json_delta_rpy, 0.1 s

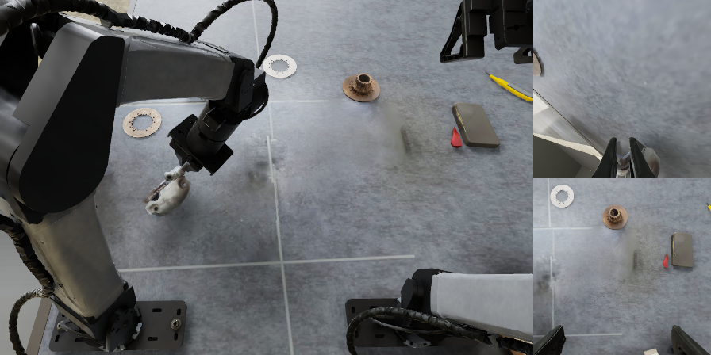R 276 -271 303, 44 2 -90, 1 -100 -2, 93. L 278 150 47, 5 49 -87, -53 -73 -43, 13. Camera -43 9 554, 50 -2 -87, -1 -100 1

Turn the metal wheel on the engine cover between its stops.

{"right": {"position": {"x": 0.0, "y": 8.7, "z": -3.7}, "rotation": {"roll": 1.0, "pitch": 0.5, "yaw": 1.9}}, "left": {"position": {"x": -2.6, "y": -2.6, "z": 0.8}, "rotation": {"roll": 0.5, "pitch": 0.0, "yaw": -2.1}, "grip": 0.00}}
